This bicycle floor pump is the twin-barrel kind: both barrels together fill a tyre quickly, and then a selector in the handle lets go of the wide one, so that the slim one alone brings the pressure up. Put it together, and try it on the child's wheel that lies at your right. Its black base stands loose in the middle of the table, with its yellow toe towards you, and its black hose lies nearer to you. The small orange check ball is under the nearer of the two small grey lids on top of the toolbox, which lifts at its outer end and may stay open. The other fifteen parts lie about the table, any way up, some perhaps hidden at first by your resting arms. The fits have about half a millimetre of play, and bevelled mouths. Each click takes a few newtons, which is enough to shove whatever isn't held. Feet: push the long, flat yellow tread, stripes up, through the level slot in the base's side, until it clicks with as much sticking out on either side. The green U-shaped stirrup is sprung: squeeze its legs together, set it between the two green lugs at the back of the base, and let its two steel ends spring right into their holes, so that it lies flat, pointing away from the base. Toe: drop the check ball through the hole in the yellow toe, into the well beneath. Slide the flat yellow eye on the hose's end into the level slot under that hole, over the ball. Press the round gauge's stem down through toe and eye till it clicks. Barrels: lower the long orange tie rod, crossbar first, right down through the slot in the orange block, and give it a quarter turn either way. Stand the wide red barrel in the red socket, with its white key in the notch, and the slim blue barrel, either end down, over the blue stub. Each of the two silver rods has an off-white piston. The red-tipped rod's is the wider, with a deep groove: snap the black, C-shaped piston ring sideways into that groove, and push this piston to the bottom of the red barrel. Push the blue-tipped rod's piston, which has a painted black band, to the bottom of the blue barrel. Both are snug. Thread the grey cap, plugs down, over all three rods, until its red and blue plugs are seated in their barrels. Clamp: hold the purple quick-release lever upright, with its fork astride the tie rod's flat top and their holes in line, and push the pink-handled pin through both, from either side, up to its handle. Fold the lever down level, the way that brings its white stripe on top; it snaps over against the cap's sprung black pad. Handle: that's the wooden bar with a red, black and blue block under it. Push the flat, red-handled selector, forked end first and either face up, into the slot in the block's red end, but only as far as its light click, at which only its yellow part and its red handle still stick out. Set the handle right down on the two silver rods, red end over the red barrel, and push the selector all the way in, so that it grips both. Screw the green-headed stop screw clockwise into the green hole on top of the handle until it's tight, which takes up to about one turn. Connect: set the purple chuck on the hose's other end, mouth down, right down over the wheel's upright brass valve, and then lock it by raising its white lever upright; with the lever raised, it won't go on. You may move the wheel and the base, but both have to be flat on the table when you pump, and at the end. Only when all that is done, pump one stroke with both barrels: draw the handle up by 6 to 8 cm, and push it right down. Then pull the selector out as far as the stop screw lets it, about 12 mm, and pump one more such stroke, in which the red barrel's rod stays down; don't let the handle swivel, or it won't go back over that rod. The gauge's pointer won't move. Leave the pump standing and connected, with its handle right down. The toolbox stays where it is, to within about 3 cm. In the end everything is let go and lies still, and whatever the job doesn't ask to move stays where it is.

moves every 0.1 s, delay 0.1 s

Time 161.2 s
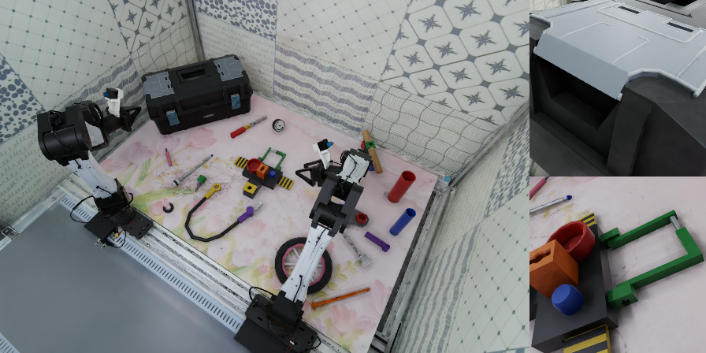C557 R532726406416535541554545572057 L384707463557520580582489444000

L491478508515501503500
L491477508514501504500
L491480508513501503500
L491482507512501503500
L491483507511500503500
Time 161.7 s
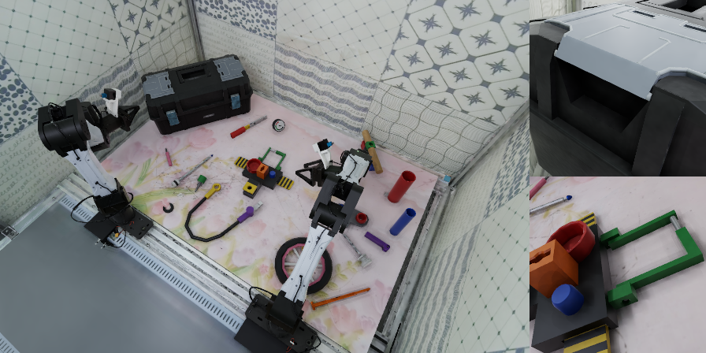C557 R532726406416535541554545572057 L381708465557516580582492443000

L493482504511500503500
L494480503511500503500
L495480502510500503500
L496480501509500504500
L496481501509500504500
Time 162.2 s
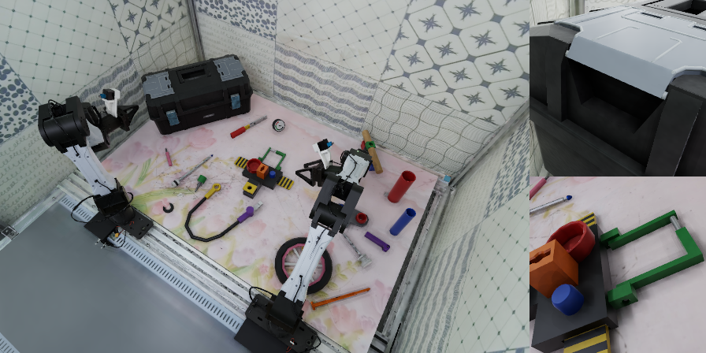C557 R532726406416535541554545572057 L380708466558514581582492443000

L496481501509500504500
L496481501509500503500
L496481501509500503500
L496481501509500504500
L496482501508500504500
L496483501508500504500
L496483501508500503500
L496483501508500503500
L496483501508499503500
L496483501508499503500
L495484501508499504500
L496484501508499504500
L496484501508499504500
L496484501508499503500
L496484501508499503500
L495484501508499504500
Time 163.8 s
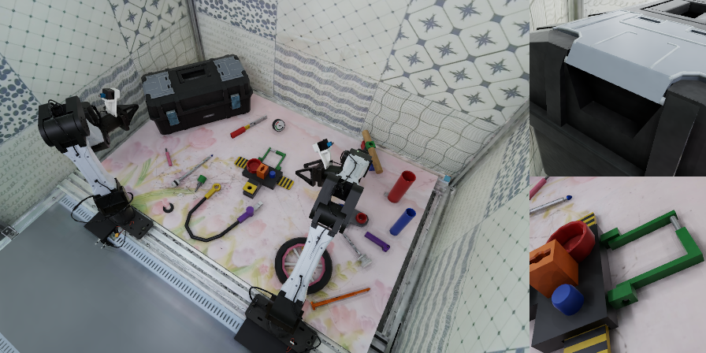C557 R532726406416535541554545572057 L381707466558513580581493442000

L496484501508499503500
L496484501507499503500
L496484501507499503500
L496484501507499503500
L496484501507499503500
L500484506508499504500
L504485511508500503500
L507487513507500503500
L506491511505499502500
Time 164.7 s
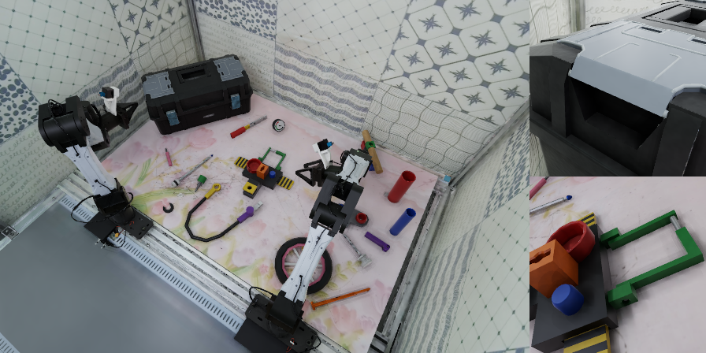C557 R532726406416535541554545572057 L381705468558511581581497442000

L505495510503499501500
L503496510503498501500
L504496511503498501500
L504496510503498501500
L504495510503498501500
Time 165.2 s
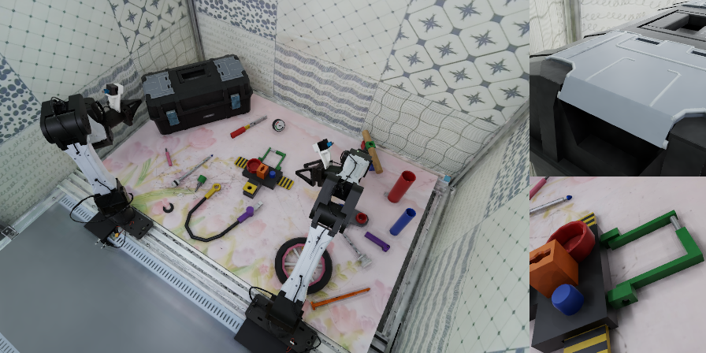C557 R532726406416535541554545572057 L384705471559511580581497441000

L503495510503498501500
L501495508503498501500
L500495505503499501500
L499495503503499501500
L499495503
